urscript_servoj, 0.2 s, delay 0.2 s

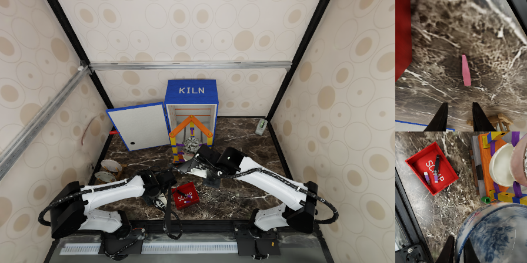R joints 58 77 79 -74 9 -22, 168 -81 226, 26 19 -95, 95 -22 22, 10. L joints -57 76 43 -59 -15 82, 144 172 71, 21 16 -96, -66 75 -2, 31. Camera -145 -36 907, 64 0 -77, -1 -100 0
servoj([1.0162, 1.3485, 1.3803, -1.2899, 0.1519, -0.3876]) # right
rq_move(229) # right
servoj([-0.9897, 1.3295, 0.7532, -1.0259, -0.2700, 1.4313]) # left
rq_move(173) # left

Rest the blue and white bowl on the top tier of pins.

servoj([1.1317, 1.5017, 1.5644, -1.2438, 0.2312, -0.2689]) # right
rq_move(247) # right
servoj([-0.9824, 1.3117, 0.7317, -1.0386, -0.2422, 1.4397]) # left
rq_move(169) # left
